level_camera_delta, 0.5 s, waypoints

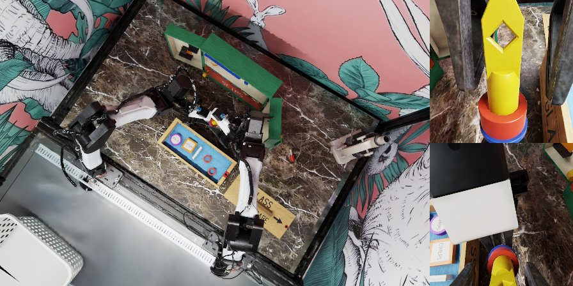R 3 1079 200, -66 59 47, 64 10 77, 43. L -20 1129 217, 81 43 -41, -45 0 -89, 14. Camera 1229, 0 99 12, 100 0 0

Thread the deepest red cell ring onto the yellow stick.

R519465491501500499501 L500500500500500500486
